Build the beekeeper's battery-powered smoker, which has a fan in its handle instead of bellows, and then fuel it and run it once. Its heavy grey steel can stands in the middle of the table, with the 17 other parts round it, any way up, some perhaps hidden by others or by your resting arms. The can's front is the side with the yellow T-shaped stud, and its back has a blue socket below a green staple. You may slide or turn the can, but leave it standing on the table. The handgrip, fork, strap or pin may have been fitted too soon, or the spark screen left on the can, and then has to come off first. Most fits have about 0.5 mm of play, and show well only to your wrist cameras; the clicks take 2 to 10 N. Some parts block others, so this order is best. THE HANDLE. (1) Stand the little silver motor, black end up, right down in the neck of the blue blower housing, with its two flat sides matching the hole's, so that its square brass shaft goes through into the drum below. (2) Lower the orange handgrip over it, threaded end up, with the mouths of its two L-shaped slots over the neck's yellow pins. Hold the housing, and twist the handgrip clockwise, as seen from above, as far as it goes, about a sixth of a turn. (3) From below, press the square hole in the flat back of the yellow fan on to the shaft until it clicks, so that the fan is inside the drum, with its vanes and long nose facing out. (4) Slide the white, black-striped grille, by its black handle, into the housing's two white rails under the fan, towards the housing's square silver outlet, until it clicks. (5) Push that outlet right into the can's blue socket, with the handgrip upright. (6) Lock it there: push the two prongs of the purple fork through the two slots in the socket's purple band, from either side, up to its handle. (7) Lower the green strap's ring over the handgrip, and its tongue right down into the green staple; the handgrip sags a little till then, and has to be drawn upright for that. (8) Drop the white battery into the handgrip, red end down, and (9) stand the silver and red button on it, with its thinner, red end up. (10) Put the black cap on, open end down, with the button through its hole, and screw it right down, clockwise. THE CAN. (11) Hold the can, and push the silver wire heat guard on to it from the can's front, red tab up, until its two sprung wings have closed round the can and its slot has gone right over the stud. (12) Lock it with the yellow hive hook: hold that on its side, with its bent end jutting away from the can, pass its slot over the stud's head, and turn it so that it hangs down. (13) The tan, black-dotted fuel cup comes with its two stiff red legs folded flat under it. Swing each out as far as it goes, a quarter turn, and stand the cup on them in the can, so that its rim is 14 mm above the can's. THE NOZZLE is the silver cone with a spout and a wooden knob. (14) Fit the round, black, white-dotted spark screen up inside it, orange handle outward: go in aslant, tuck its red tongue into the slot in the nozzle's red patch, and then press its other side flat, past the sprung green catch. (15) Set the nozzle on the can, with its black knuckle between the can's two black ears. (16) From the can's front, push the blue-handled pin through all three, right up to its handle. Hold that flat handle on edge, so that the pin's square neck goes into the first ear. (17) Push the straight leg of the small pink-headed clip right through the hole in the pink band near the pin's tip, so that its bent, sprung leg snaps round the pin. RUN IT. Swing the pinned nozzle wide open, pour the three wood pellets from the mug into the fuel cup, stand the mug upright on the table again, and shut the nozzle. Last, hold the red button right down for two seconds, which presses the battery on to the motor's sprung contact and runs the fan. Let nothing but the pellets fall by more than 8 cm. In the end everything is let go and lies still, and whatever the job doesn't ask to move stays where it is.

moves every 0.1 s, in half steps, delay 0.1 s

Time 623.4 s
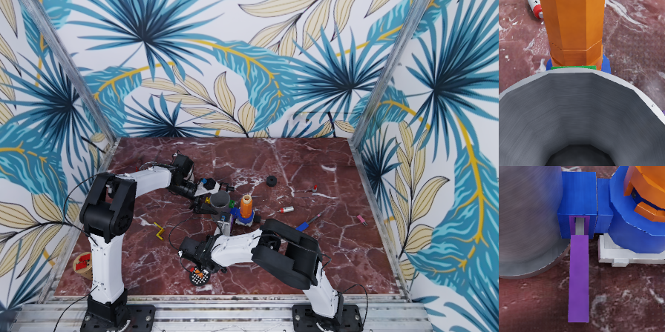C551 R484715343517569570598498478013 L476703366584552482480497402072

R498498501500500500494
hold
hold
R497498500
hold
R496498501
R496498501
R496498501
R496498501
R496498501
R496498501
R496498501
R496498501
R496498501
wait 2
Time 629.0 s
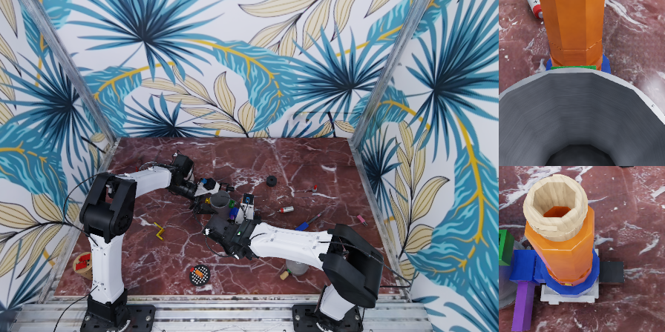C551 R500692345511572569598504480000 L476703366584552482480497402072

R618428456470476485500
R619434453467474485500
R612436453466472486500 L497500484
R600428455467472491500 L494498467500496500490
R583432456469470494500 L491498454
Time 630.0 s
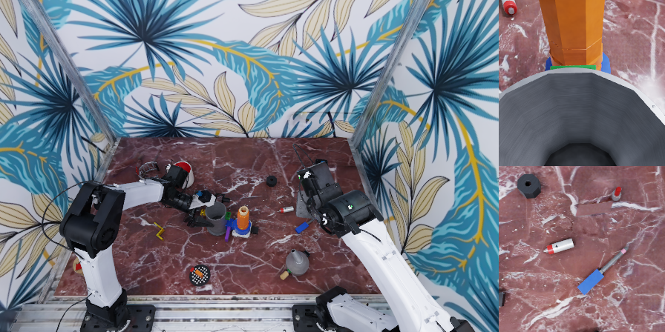C551 R547655342508583556599499487000 L473703353583553484483497401072

R506482469483474504500 L494496464502494496490
R500486472484478505500 L494498464502494496490
R490498475485480504500 L498496478502496496490
R484502480487482506500 L502496493
R478504482489484506500 L504496505
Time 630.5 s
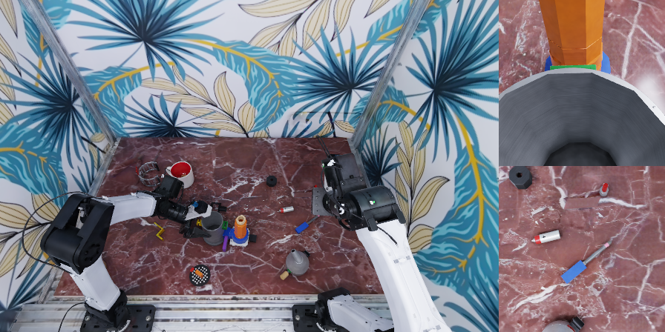C551 R553650340506585552600497493000 L471703345583554487487497401072

R477504485491486508500 L503496507
R476504486492488506500 L503496507
R477504488493490508500 L505496506
R477504488493490508500 L503496507
R477504490493490508500 L503496507
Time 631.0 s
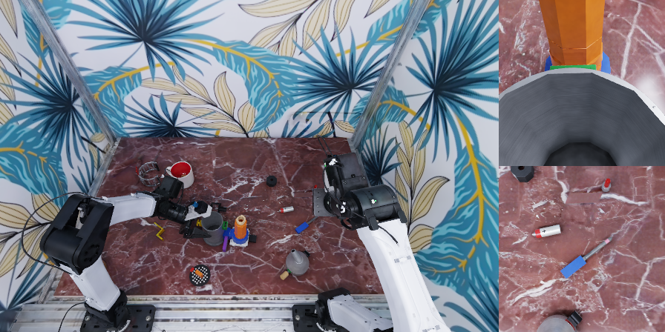C551 R553650339505586551600497495000 L471703345583554487487497401072

R477504490493490508500 L503496507
R477504490495492507500 L503496507
R478504489495492507500 L505496506
R478504489495492507500 L503496507
R478504489495492507500 L505496506
R477504488495492507500 L503496507
R477504488495492507500 L503496507
R481502489495492507500 L505496506
R480502491495492507500 L505496506
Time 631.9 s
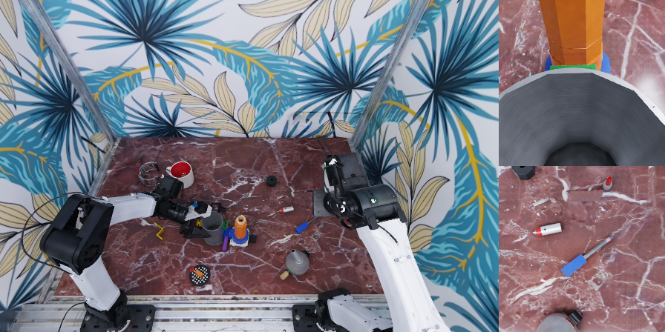C551 R553650339505586550600497496000 L471703344583554487487497401072

R481502492495494507500 L503496507
R481502492497494505500 L503496507
R482502494497494505500 L505496506
R484502493497494505500 L505496506
R484502493497494505500 L503496507
R484502493497494505500 L505496506
R482502491497494505500 L505496506
R481502492497494505500 L503496507
R485502494497494505500 L505496506
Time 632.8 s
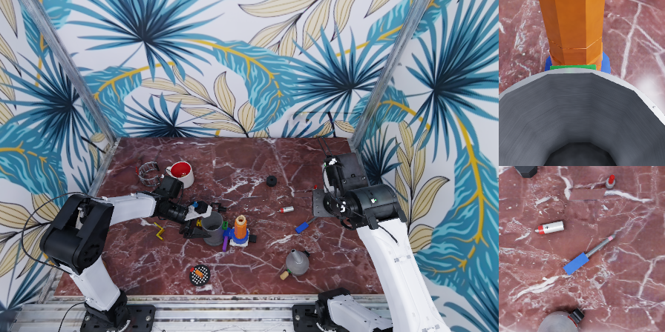C551 R553650339504587549600498497000 L471703344583554487487497401072

R488500494498496504500 L505496506
R488500494498496504500 L505496506
R488500494 L503496507
R489500496 L505496506
R489500496 L503496507
R489500496 L503496507
R489500496 L505496506
R489500496 L505496506
R491500495 L503496507
R492500496 L503496507
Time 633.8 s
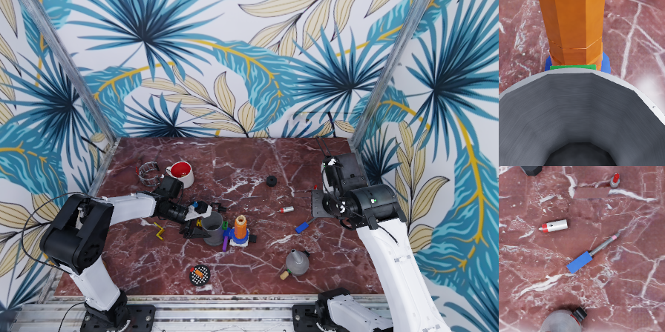C551 R552650339502587549600498498000 L471703344583554487487497401072

R496500498 L503496507
L505496506
L505496506
L503496507
L503496507
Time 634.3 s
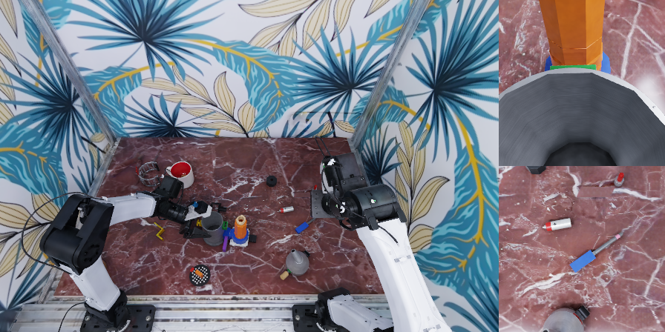C551 R551650338501587549600499499000 L471703345583554487487496401072

L505496506
L505496506
L503496507
L503496507
L505496506
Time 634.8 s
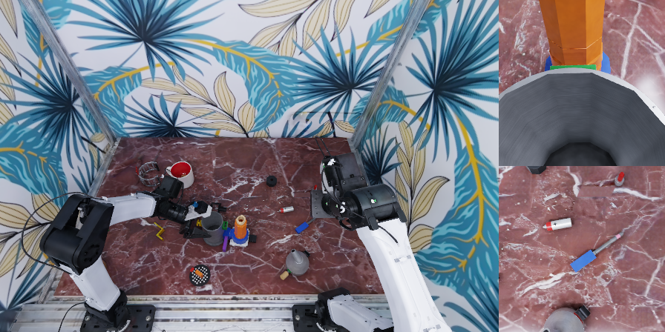C551 R551650338501587549600500499000 L471703345583554487487496401072

L505496506
L505496506
L503496507
L503496507
L505496506
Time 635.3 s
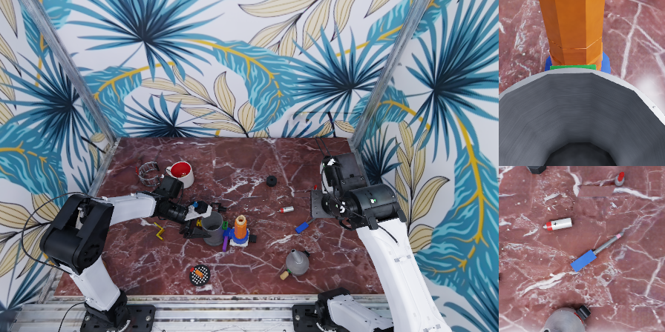C551 R551650338501587549600500499000 L471703345583554487487496401072

L505496506
L505496506
L503496507
L503496507
L505496506
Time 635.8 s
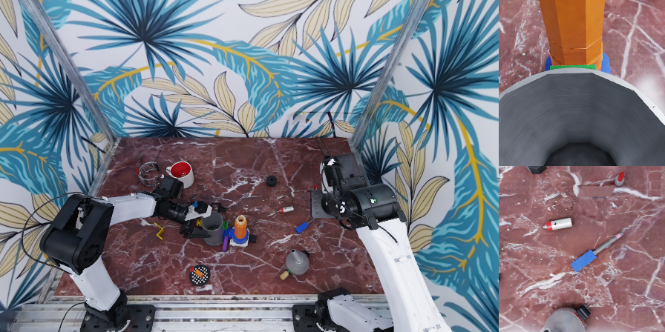C551 R551650338501587549600500499000 L471703345583554487487496401072

L505496506
L505496506
L501498502502500496519
L497500497500500497519
L495498497503500497515
